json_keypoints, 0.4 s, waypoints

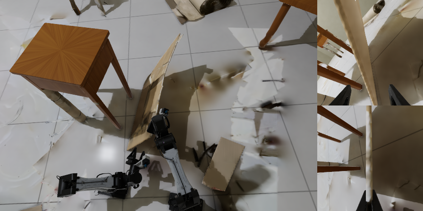R 359 10 303, 53 48 -69, 1 -83 -56, 7. L 217 83 174, 99 2 -16, -10 -70 -71, 58. Camera 24 -176 1267, 42 17 -89, 20 -98 -9
{"right": {"points": [294.6, -47.9, 385.9, 358.7, 21.0, 310.3, 359.0, -1.2, 295.1]}, "left": {"points": [98.4, 80.7, 192.2, 213.1, 55.6, 145.7, 220.8, 110.3, 201.3]}}

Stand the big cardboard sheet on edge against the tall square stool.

{"right": {"points": [293.2, -49.9, 387.2, 358.8, 15.0, 309.8, 358.8, -1.5, 298.5]}, "left": {"points": [99.8, 75.7, 214.8, 217.2, 45.8, 178.4, 221.1, 109.5, 226.4]}}
